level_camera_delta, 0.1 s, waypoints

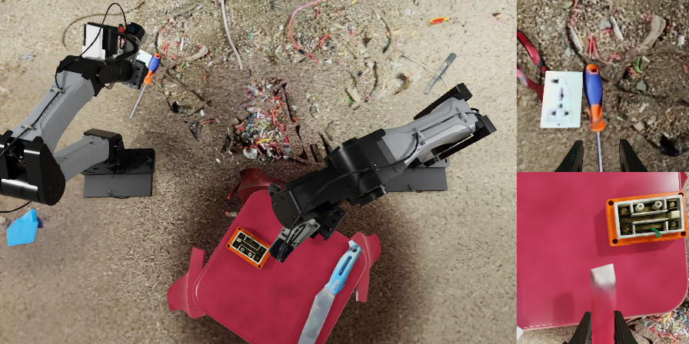R 74 727 54, -24 93 -29, -78 0 63, 19. L -317 922 482, 20 86 47, 91 1 -42, 32. Camera 1019, 0 98 21, 100 0 0

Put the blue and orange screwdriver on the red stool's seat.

R496500484497492502481 L494518500495494501499
